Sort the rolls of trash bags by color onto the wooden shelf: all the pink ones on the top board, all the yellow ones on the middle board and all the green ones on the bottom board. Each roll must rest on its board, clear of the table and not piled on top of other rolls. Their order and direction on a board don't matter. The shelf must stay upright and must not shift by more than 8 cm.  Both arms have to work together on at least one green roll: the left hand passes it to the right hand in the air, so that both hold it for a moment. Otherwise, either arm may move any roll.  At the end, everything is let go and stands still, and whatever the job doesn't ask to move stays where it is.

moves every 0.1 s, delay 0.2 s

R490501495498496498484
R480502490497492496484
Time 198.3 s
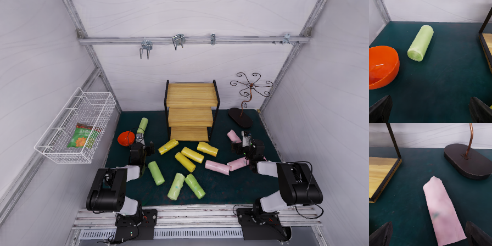C549 R583700385484544589599508514093 L433699380487542590599503513092

R472503485496487493491
R466501483496484491500
R466502481495481490500
R465504479493479490500
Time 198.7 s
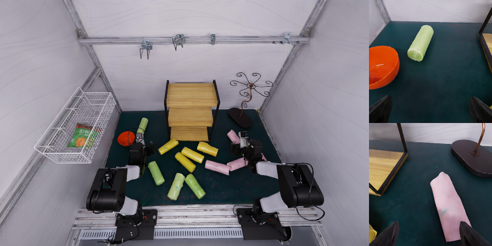C549 R577701382478548585597504523077 L433699380487542590599503513092

R466503479492477489500
R464499481493476489500
R465496481493475490500
R465496478492474490500
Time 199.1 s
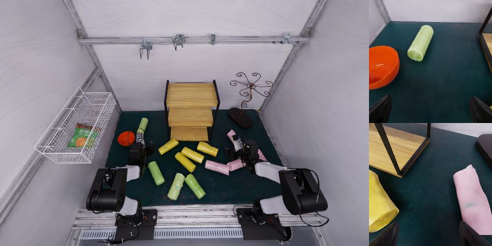C549 R567704376468558575591496541077 L433699380487542590599503513092

R468495475490474490500
R468494473490474490500
R470494471489474490500
R472495468488474490500
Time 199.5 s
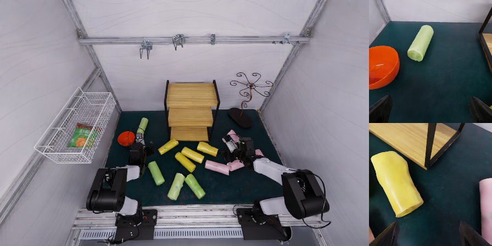C549 R558703370459568561578492562077 L433699380487542590599503513092

R474496466487475489500
R476499464486475489500
R479504463485477489500
R483510465485480490500
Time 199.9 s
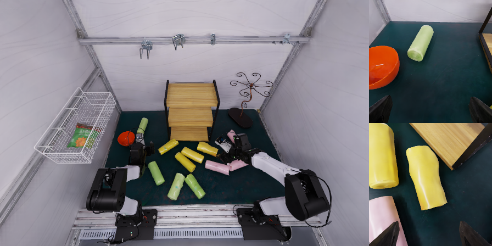C549 R550701363455578544561490579077 L433699380487542590599503513092

R487511469486483491500
R490509474488486493500
R492506480491488495500
R493504484493490496500
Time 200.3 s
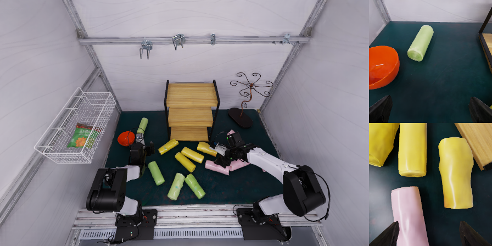C549 R546704355458587526546496589077 L433699380487542590599503513092

R492503486494491497500
R492503487495491497500
R492502488495492497500
R493502489495493497500
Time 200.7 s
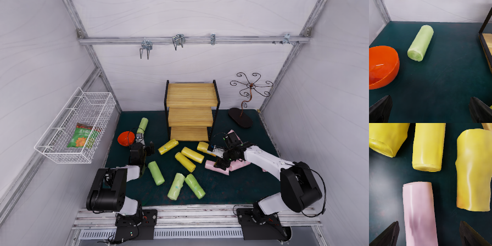C549 R545706352460590518539498592077 L433699380487542590599503513092

R495500492496495498500
R497499495497496499500
R498498496498497500500
R497498497
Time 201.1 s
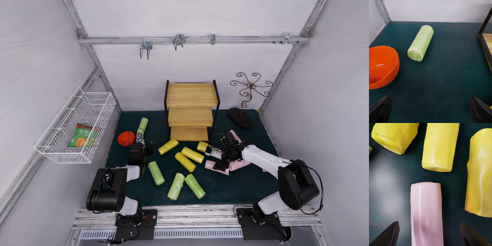C549 R543707350461591514534500594077 L433699380487542590599503513092

R497498497
R497498497
R497498498
R497499498
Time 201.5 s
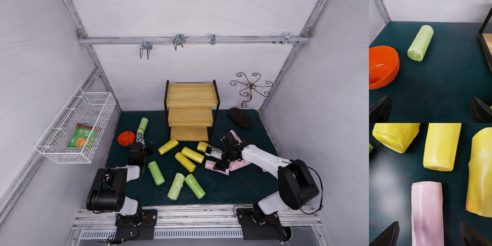C549 R544707350461591513534500594077 L433699380487542590599503513092

R497499498
R498499497
R498499498
hold
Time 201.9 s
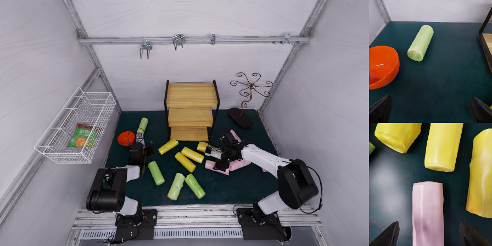C549 R543706349461591512533501595077 L433699380487542590599503513092

hold
hold
hold
hold
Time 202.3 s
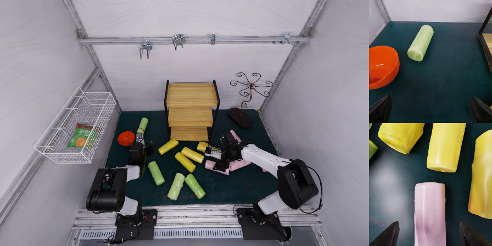C549 R543706349461591511532502595077 L433699380487542590599503513092

R493513503 L508498495500501500495
R486526505501498500500 L515495491500501499495
R486529505 L516494490
R488534505 L518492487500501499500
R490532506 L518493485
R492525507 L521495481498500499500
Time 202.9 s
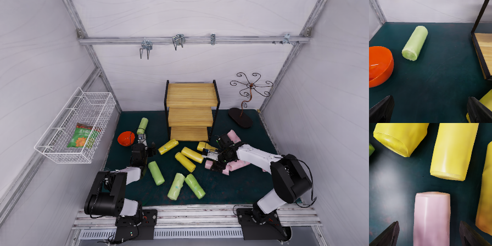C549 R539713349460591509528503596077 L438697378490541591599503510088

R496518505 L521494481498500498500
R500508505502503500460 L519496480498499498500
R502505503501503499460 L518498479497499499500
R503506500500503499460 L519499479497499499500
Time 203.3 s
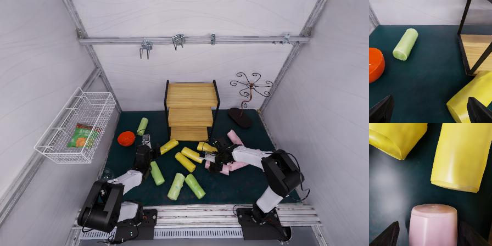C549 R536718351459591510528502596057 L447693373495540591600501506088

R504506499500502499460 L517498479497499499500
R503506499500502499460 L516498478497499499500
R503506499500502498460 L515498478497499499500
R503505499 L515499478497499500500
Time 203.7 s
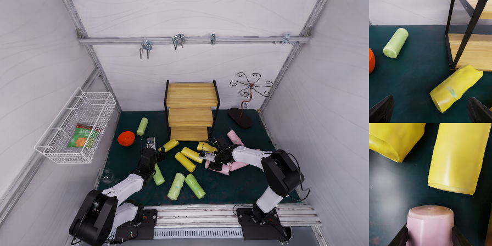C549 R536718351459591511529501596045 L456690367499540592600499501088

R503503499 L514499478497498500500
R504495499 L514498478497498500500
R505487499 L513495479498498500500
R506472498 L510493482499498500500
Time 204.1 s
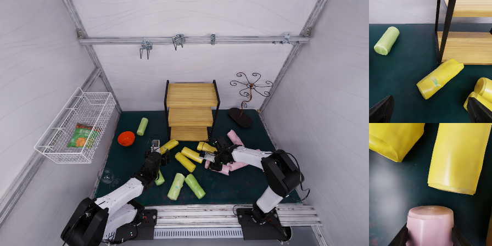C549 R536719351459591511529501596045 L464689361504542591600498497088

R507457498 L508491485500498499500
R506447500 L507489488500497499500
R502441504500506502490 L509487487501498499500
R502441504498512504490 L511486486501498499500
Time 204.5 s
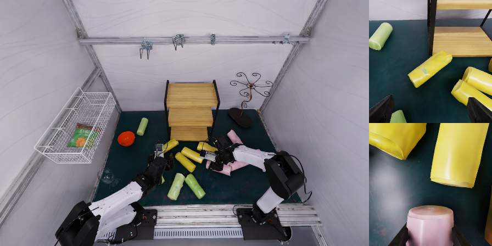C549 R537712350461592510530503595045 L469689354507543590600498494088

R503453501497512504490 L507487489
R500455501495516505490 L507486488501498498500
R497454502495520506490 L509485486
R492452506495524507490 L512484481501499498500
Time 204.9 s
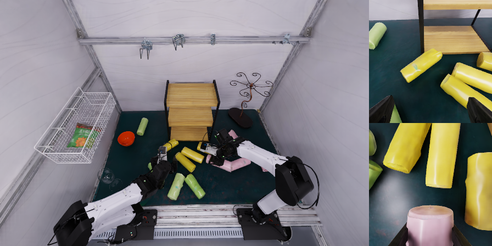C549 R536700351460591512541506591045 L474687350509543590600497491088

R489450508496526508490 L513483481502499498500
R485454508496526508490 L509484481502499499500
R484458508495527508490 L509484481502498499500
R483462509495527509490 L509483482502498499500
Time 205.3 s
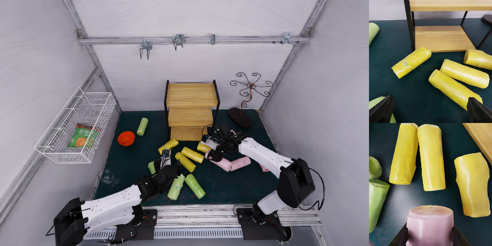C549 R532690354458589517561514578045 L481684343516542589599495485088

R482466511495528508490 L508483482502498498500
R481470512495528508490 L507485483501498499500
R480473513495528508490 L507486483501498500500
R480475513495528508490 L507485484502498500500
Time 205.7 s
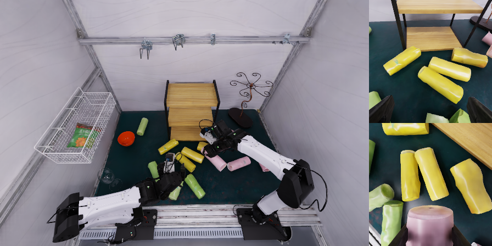C549 R526682356457587523578523559045 L487680336521541589598492481088

R480475514496529508490 L506484485502498500500
R479475514496529508490 L505484487503497500500
R479475515496529508490 L506482488503497500500
R480476515496529508490 L506482491503497500500
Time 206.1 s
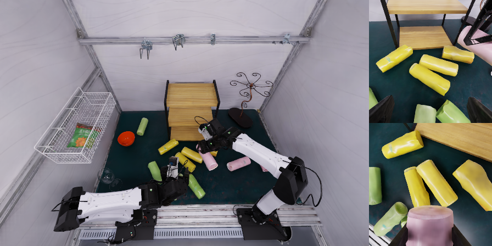C549 R519679358458587527588532535045 L492676330525541588597491477088

R481476515497529508490 L505480493503496500500
R482477513497528508490 L504479498503495500500
R484478512498526508490 L504480501503495500500
R489480511499522506490 L501483503503495501500
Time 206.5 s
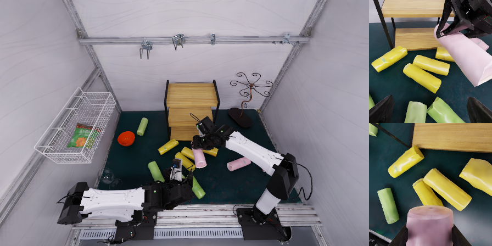C549 R511676361461586533592539508045 L497672327526540588597490476088

R493482510500518505490 L499485505503496501500
R495483509501515504490 L498486506503496501500
R496483508501512504490 L498486507503496501500
R495483508502510503490 L499486508503496502500
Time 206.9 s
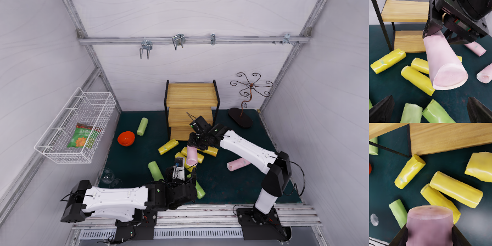C549 R507674363464586536590543489045 L499669327525540588597489478088

R495482508502509503490 L498486509502495502500
R494482508503509503490 L498487510502495502500
R496483507503507502490 L497488508502496502500
R498484506503505502490 L495492506502497503500
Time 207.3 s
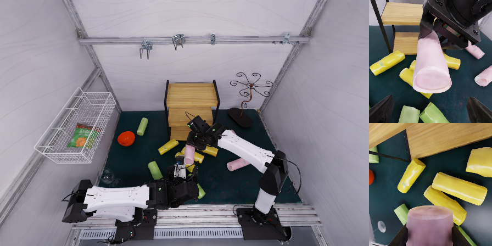C549 R505674364465586538587544480045 L500667329523539589597488480088

R500485506504503501490 L495493504502497503500
R501485506504502501490 L495494503502498503500
R501484506505501501490 L495494503502498503500
R500485505505501501490 L495494503502498503500
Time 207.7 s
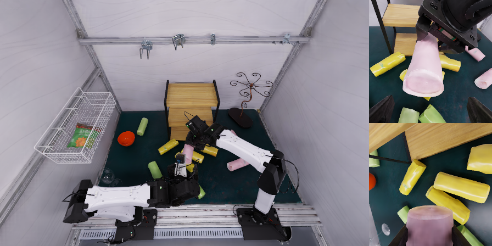C549 R505674364466586538586545476045 L500666329523539589597487481088

R500486505504500501490 L495494503502498502500
R500489503503500501490 L496496503502498502500
R500493501 L497498502
R501497500 L498499501
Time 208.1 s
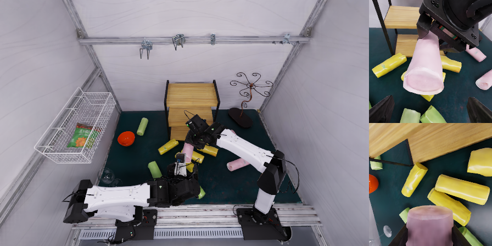C549 R505671365466584541585546476045 L500665330521539590598489482088

R501498499
R501498499
R501498499
R501498499
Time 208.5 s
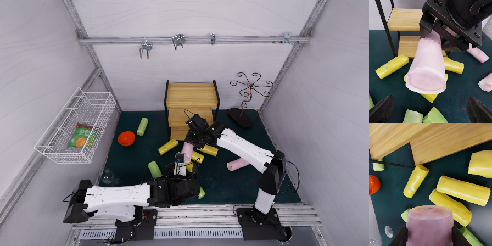C549 R505670365466584542585546476045 L499664330520538590598490482088

R501498499
hold
hold
hold
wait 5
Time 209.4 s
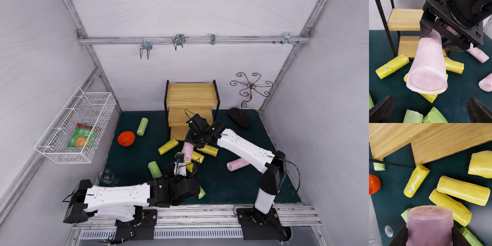C549 R505670365466584542585547477045 L499664330520538590598491482088

R500502500
hold
R500502500 L500500511502503499500
R500502500 L500501523504505499500
L504503532504505499500
R500502500 L512502532503507499500
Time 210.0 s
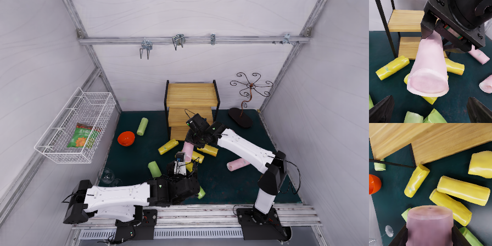C549 R505670365465584542585547477045 L497664334518536591598491484088

L518499523501508498500
R500502500 L518502514500508499500
L515503504500508499460
L511502500500506499460
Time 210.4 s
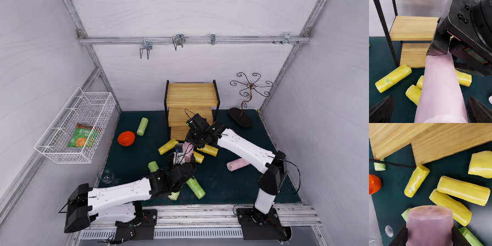C549 R505670365466584542585547477045 L498665344519534592598491483088

L508502498500505498460
R502503499 L503503499500503500460
R502503499 L502503499500502500460
R502502499 L502503499500502500460
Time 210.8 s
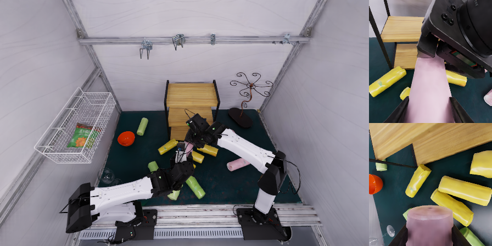C549 R504669365465583542585548477045 L500664344523534591597490480045

R502502499 L502503498500502500460
R501502499 L502503499
R500502499 L501502499
R500501499 L501502499
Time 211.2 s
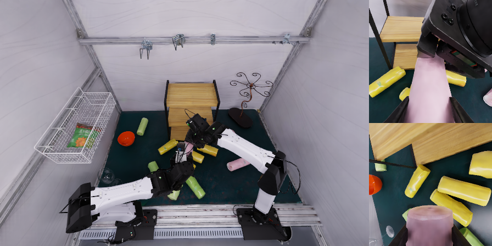C549 R505670365466584543585547477045 L501665344523534591597489479045

R499501499 L501502499
L500502499
L500502499
R500501500500499499540
R500500500500499499540
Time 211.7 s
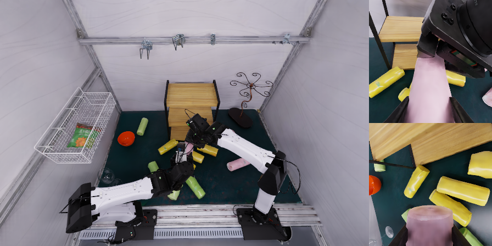C549 R505670365466584542585547476045 L501665344524533591597489479045

R500499499500500500533
R499497501 L499496501
R503487497 L499493499501498496490
R507478492 L498493496501498496490
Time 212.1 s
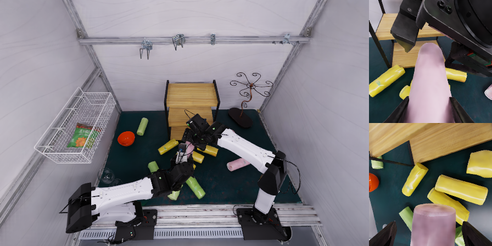C549 R505670364466585541587545478084 L501667344525536590597493476045

R511465487 L496493490501498496490
R513452483502502503500 L495493485501497496490
R511455485503502503500 L495494486501497497490
R511466483502499500480 L485495490501494498490
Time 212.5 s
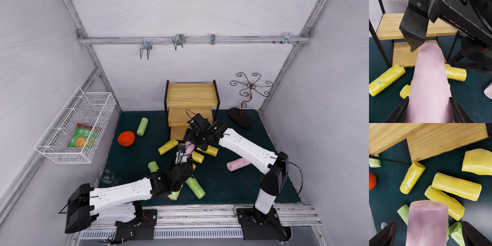C549 R508665362467585540587544478084 L501666341526536590596492475045

R511480482500496497480 L476494494501491499490
R509493483500491493489 L468489497502489500490
R506499485500486492500 L465486500502487501490
R502507486500482491500 L466478505503486502490
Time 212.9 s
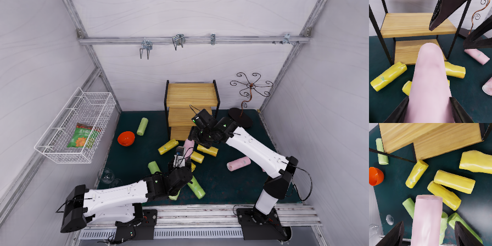C549 R511657357467586539589542482065 L497665338524536590597493477045

R499513488501479491500 L469469509504486502490
R496521491501478490500 L473456513505486501490
R494531492500477489500 L475450515506486500490
R494524495500483492500 L481461511505489500490
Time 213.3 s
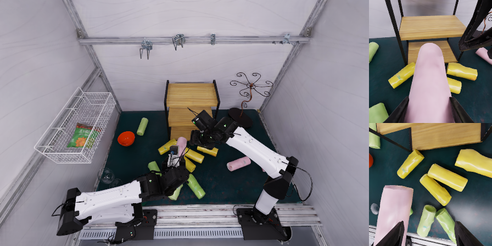C549 R513661353469589532594533500065 L489659340514536592599497486045

R491529497500483492500 L484463511505490502490
R489534500500483492500 L486464512504490504490
R489534501500485493500 L488465512504491503490
R487538502500484492500 L490460514505491502490
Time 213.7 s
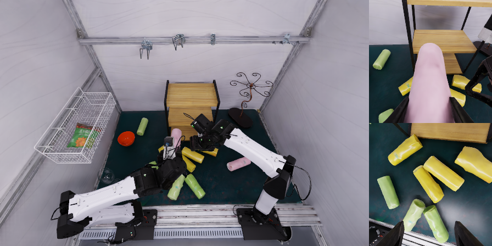C549 R513668351472592526595524518065 L485647343507533594600497494045

R486539502501483492500 L491459515506492503490
R487533502501485494500 L493464514505492503490
R488538501500484493500 L496463517506493502490
R488541502500483493500 L498462520505493502490
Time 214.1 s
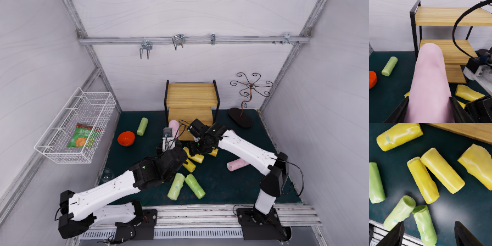C549 R512678350477595520593515534065 L484636348501529596600498499045

R488536502501485494500 L499467518505494501490
R488540501500484494500 L503466520505495500490
R489538501501485494500 L506470520505496500490
R490537501501485494500 L508469523505496499490
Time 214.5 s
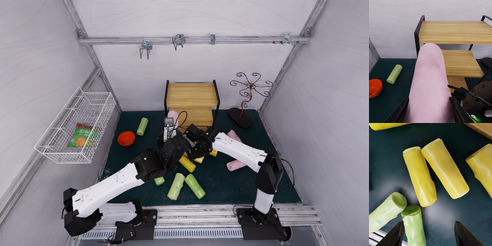C549 R511688350481597516587508549065 L484628353496526596600501503045

R491529501500490496500 L507477516505497498490
R492525502501492497500 L507479513505498497490
R493522502501493497500 L507480512504499496490
R494524501501494496500 L507479514505499495490
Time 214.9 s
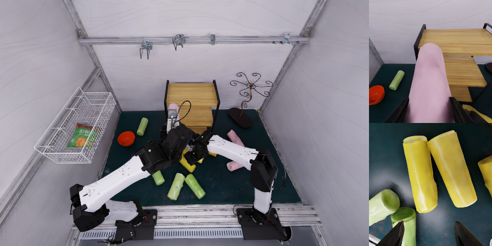C549 R509696349484598514580505560064 L486623358493524597600504506045

R494524501500494496500 L507480513504499495490
R495523500500495496500 L507483511504499496490
R496520501500496497500 L507483510504499496490
R496519501500497497500 L506484510504499496490
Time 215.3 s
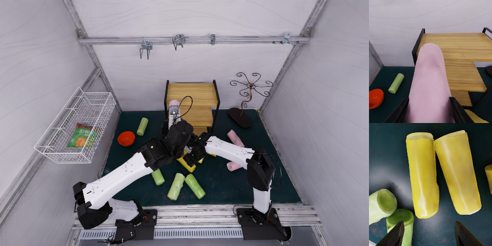C549 R508700349485598512575503566064 L488620362493523597600504507045

R497520500500497497500 L505484510504499495490
R497520500500498497500 L505484510504499495490
R497517500500499497500 L505485507504499495490
R497514501 L504487505503499495490
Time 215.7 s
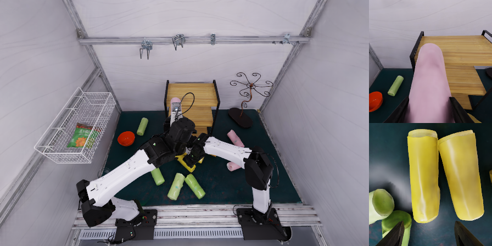C549 R508702349486598512572502569064 L489619364492522597600504507045

R497512501 L503488503503499495490
R498511501 L502489503503499495490
R498510501 L502490502503499495490
R498510501 L502490502503499496490
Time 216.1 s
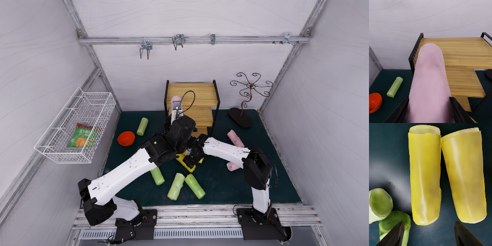C549 R508703349487598511571501570064 L490618365492521597600504507045

R499510501 L501491502503499496490
R500507501 L501493502502499497490
R501503501 L500496501
L499498501
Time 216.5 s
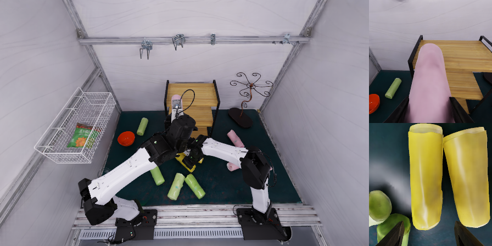C549 R507706349488599511571500571064 L490616365493520598600501507045

hold
hold
hold
hold
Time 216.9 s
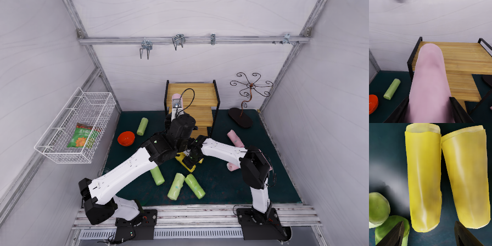C549 R508706349488599512572500570064 L491615366493519598600500507045

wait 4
R496514500 L499499512504501500490
R492528500500499500500 L498497525507502500490
R491531500 L499498527507503501490
R491530502 L504496531506505501490
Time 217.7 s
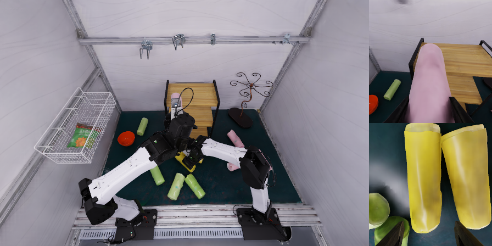C549 R507709349489599512572500570064 L488615369490517598599499510045

R491524505 L509496536504506501490
R491519507502500503500 L510499539502506502490
R493513506 L510499541501506502490
R495508505 L510494540502507501490
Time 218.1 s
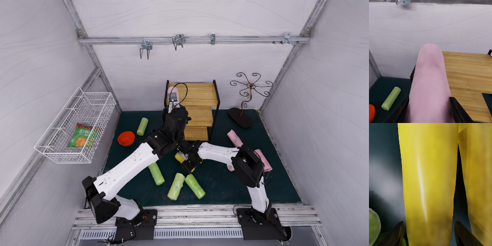C549 R506718349490599511571500570064 L486616381488513598599499512045

R496504504 L509491537503507500490
R498502503500500501460 L508496537503507500490
R499502502500500500460 L509502538502507500490
R500502501500500500460 L509505539502507500490
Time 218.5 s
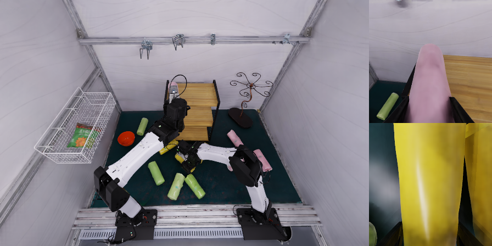C549 R505720350488599512571500570045 L485617394488514598599500512045

R500502501500500500462 L510508539502506500490
R500502501500500500462 L510510538503506500490
R500502502500500500462 L510503526503506500490
R500502501 L509500520503506500490
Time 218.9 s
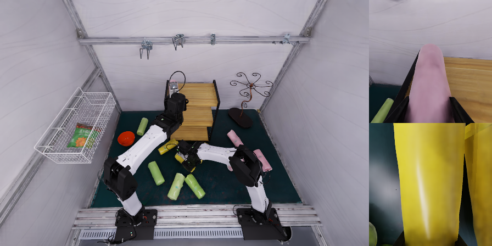C549 R505720350488599512571500570039 L485624407488515598599500512045

R500501501 L509496517504506500490
L508495515505506499490
R500500501 L507500513503505500490
R500491501 L508499508503505500516
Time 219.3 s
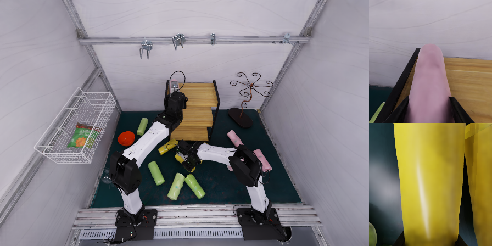C549 R505720350488599512571500570039 L485626413490514598599500510045

R500483500 L509498505502505501516
R500468500 L509498503501504501514
R500454499 L508501502500504502500
R500445500 L508504502499504503500
